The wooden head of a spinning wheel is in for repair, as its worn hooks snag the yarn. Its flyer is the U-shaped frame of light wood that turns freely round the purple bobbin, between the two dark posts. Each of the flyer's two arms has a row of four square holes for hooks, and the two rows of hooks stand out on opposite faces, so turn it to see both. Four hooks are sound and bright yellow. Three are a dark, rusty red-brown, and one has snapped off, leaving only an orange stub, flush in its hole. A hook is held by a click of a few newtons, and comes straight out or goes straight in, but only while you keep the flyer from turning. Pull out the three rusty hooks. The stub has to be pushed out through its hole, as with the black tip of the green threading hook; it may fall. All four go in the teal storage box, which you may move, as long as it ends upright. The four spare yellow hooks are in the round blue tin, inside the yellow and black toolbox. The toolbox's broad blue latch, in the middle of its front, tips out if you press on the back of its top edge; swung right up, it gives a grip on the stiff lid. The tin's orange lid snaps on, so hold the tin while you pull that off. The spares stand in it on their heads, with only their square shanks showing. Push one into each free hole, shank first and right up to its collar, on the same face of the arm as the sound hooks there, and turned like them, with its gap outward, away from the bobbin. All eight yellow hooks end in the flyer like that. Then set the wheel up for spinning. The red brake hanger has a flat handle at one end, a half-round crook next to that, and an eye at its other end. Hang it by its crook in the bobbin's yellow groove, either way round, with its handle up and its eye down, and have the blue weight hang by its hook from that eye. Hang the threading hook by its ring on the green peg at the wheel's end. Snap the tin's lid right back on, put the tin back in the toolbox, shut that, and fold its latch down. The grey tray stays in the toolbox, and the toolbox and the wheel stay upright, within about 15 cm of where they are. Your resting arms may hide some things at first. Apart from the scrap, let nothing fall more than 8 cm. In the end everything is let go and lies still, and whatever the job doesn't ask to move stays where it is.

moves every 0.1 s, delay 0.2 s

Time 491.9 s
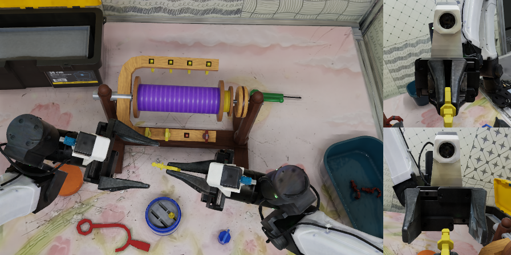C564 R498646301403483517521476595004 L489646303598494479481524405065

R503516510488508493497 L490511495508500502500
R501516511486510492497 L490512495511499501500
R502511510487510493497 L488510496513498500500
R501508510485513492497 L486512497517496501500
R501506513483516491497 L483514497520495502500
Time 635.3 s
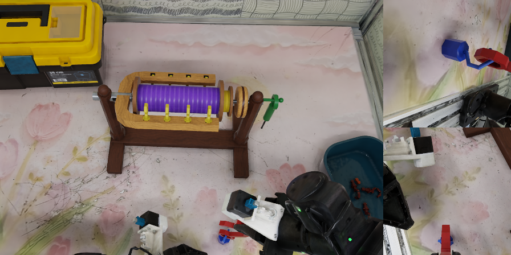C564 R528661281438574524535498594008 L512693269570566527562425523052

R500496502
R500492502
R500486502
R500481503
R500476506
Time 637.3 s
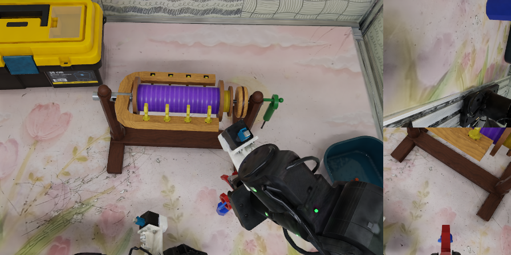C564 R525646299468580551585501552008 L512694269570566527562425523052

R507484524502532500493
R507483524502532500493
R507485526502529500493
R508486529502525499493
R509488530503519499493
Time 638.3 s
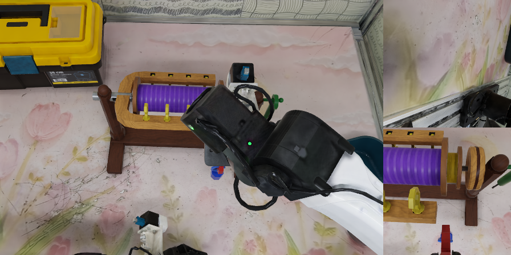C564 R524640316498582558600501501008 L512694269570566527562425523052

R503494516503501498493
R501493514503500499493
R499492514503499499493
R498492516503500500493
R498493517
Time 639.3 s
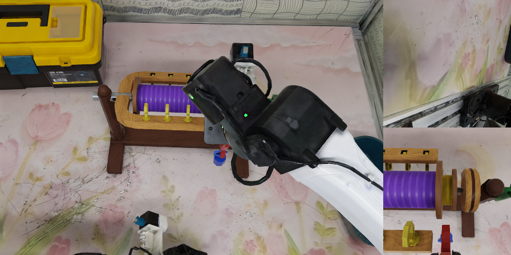C564 R524639324501581558600499499008 L512694269570566527562425523052

R499493508
R500493508503500501493
R500495506
R500497504
R500498502
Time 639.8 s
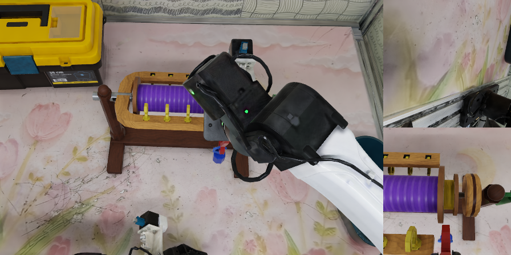C564 R524638326500581559600500500008 L512694269570566527562425523052

hold
hold
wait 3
R502499504
R504498508
R504498512
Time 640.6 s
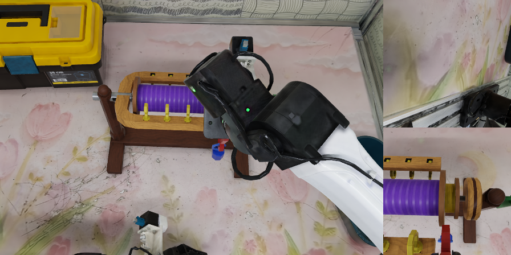C564 R524638327500580560600500500008 L512694269570566527562425523052

R502500515
R499501516
R497502516
R496502515
R495502515
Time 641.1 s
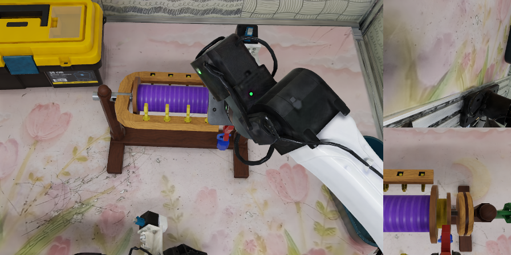C564 R526637333503579561600499497008 L512694269570566527562425523052

R495502515
R494502515
R495505512
R495507510
R495508509
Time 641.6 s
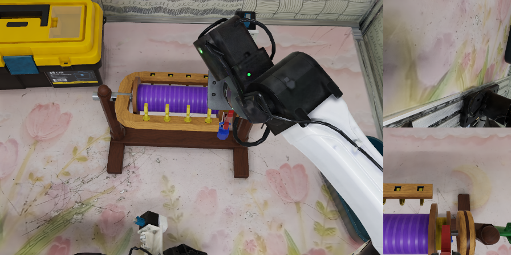C564 R526638339503580560600498498008 L512694269570566527562425523052

R495511510
R495511511
R495514512
R495517513
R495518513
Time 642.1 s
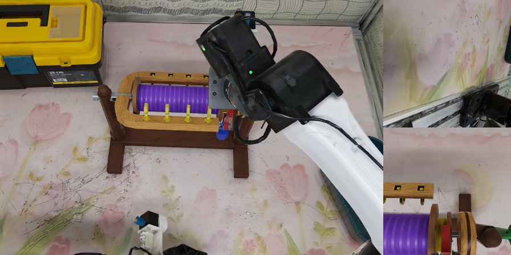C564 R526639339501580559600499499008 L512694269570566527562425523052

R495520514
R495523516
R495524516
R495523516
R494523516
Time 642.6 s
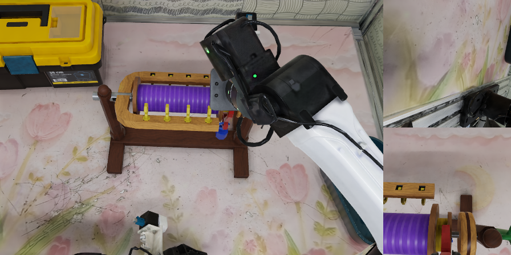C564 R526639339500579561600500501008 L512694269570566527562425523052

R494523516
R494523516
R494523515
R494523516
R494523516
R494523515
R494524515
R494523515
R494523516
R494523516
R494523516
R500500500500500500493
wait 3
R499499499
R499497498501499501493
R496498498
R494498499
R494498499
R496498500
R496498500
R496498500
R496498500
R496498500
R496498500
R496498500
R497498500
R498498500
hold
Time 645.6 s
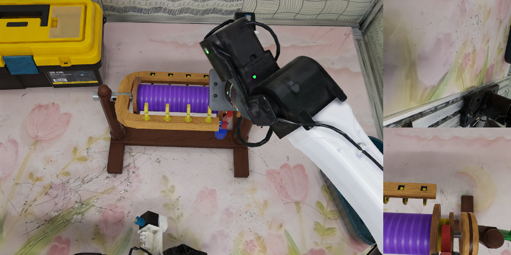C564 R526639339499579561600500502008 L512694269570566527562425523052

hold
R501501498
R501501498
R501501498
R501502498
R501501498
R501501498
R501501499
R501505501498500498493
R501509504497500498493
R501512506497500497493
R501513508496501497493
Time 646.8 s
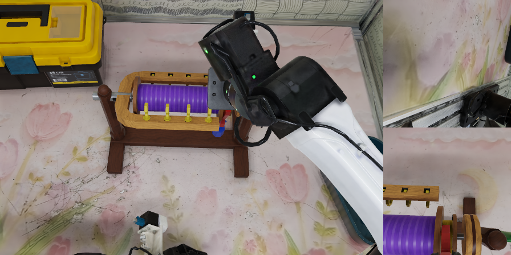C564 R525638340498578562600501501008 L512694269570566527562425523052

R501510506497501498493
R500509506497500498493
R501508505
R501507505
R501508506497500499493
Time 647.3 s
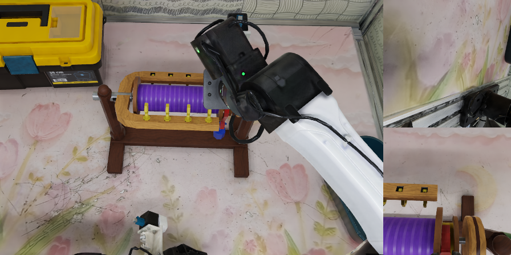C564 R524642341501580560600498501008 L512694269570566527562425523052

R500511507497500499493
R500511506497500499493
R501509504497500499493
R501506502
R501506502
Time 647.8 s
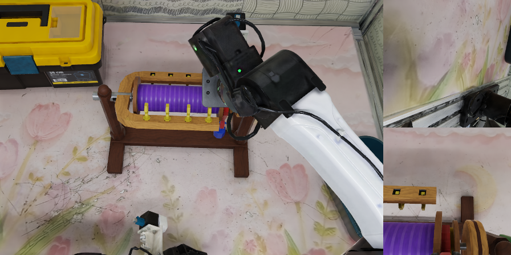C564 R524644343502581559600497500008 L512694269570566527562425523052

R501505501
R501505501
R500504501
R500503500
hold
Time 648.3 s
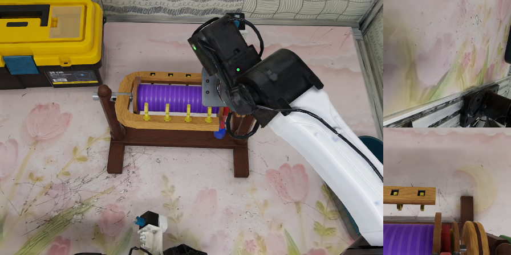C564 R524645343503581558600496500008 L512694269570566527562425523052

hold
R500500498
hold
hold
hold
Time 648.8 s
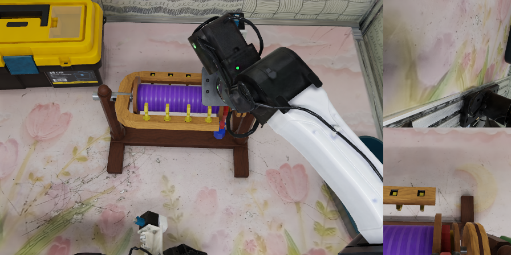C564 R524645344503582558600496500008 L512694269570566527562425523052

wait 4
R500500499500500500527
R501500499500500500527
R501500499500500500520
hold
R500498502
R500498502
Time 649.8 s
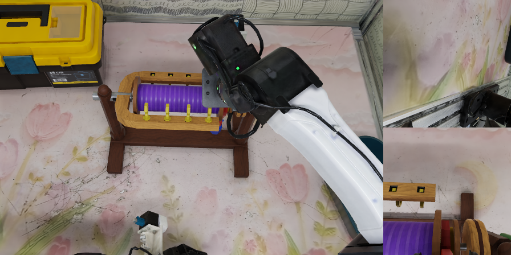C564 R524646343503583556600496501034 L512694269570566527562425523052

R500498502
R500498502
R500490496503499502500
R499482491505498503500
R500474486507497505500
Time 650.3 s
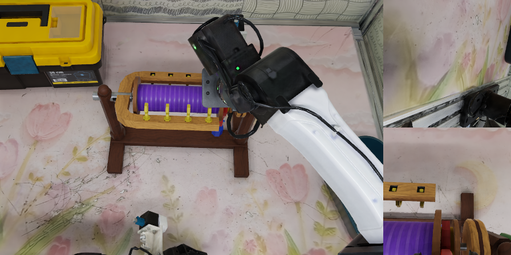C564 R524646343503583556600496501034 L512694269570566527562425523052

R500469482509497506500
R501480471511497504500
R502492463513497502500
R502500472510499501500
R504499475513501502500
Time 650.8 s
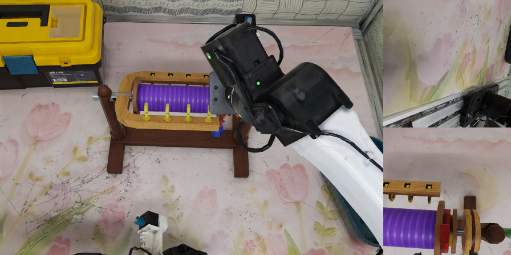C564 R525638335496577563600501505034 L512694269570566527562425523052

R504500477515503503500
R504504477513502501500
R505499476514503503500
R506498479515504503500
R506502477513504502500
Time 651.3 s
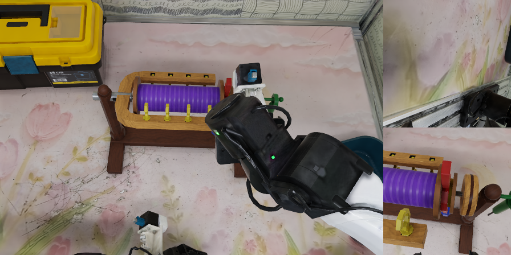C564 R527640321493569572599499510034 L512694269570566527562425523052

R505500486510505502500
R505498491509505502500
R505500492508505502500
R505502489508504501500
R505501490507504502500
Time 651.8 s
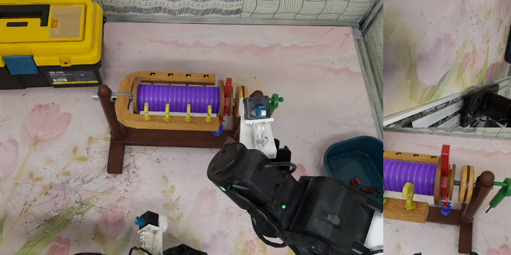C564 R528641312492560580599499511034 L512694269570566527562425523052

R505500492506504502500
R506501494506504501500
R506502494505504501500
R506503493505503500500
R505502494504503500500
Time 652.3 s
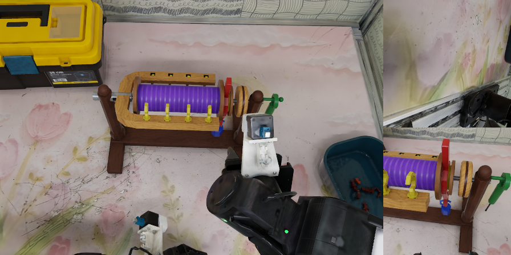C564 R529641308491555583599500511034 L512694269570566527562425523052

R505502496503503500500
R505502499502503499500
R506503500502503499500
R505503500501503498500
R505503500501502499500
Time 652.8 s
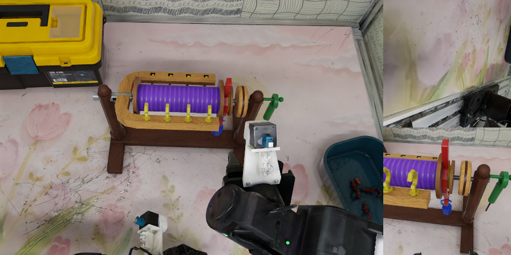C564 R529641306491552585599501510034 L512694269570566527562425523052

R503502500
R502502499
hold
hold
hold
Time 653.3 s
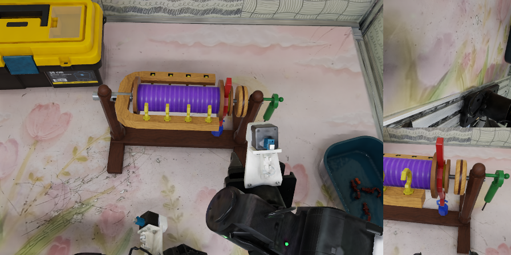C564 R530642306493551586600500508034 L512694269570566527562425523052

hold
hold
hold
hold
hold
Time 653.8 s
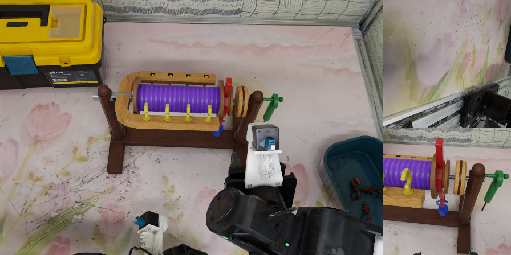C564 R530642306493551586600500508034 L512694269570566527562425523052

hold
hold
hold
hold
hold
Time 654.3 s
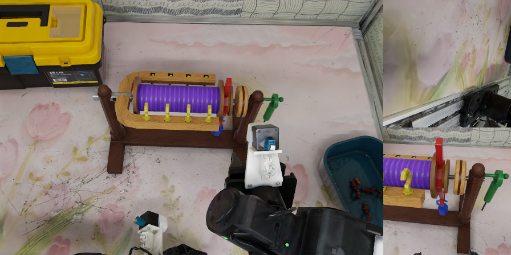C564 R530642306493551586600500508034 L512694269570566527562425523052

hold
hold
hold
hold
hold
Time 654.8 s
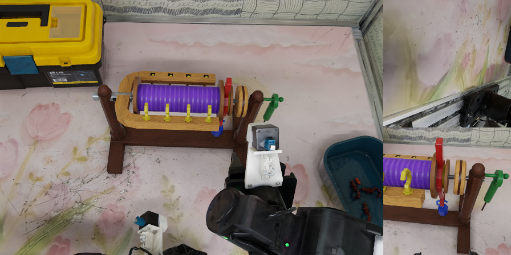C564 R530642306493551586600500508034 L512694269570566527562425523052

done
